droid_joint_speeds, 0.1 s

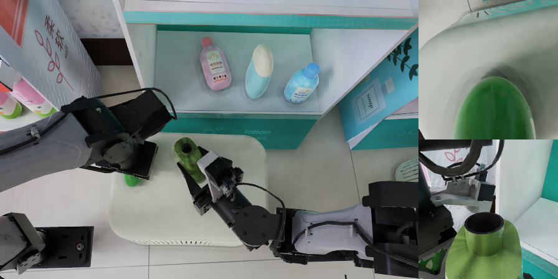R joints 83 96 17 70 44 7, 153 7 123, 77 62 -13, 62 -78 -2, 46. L joints -51 87 51 -50 1 -37, 164 125 50, 4 -5 -100, -24 -97 4, 50. Camera 5 9 703, 31 -6 -95, -2 -100 5

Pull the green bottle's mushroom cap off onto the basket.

[0.01, 0.01, 0.01, 0.01, 0.01, 0.00, 0.98, 0.00, 0.00, 0.02, -0.01, 0.02, 0.02, 0.92]
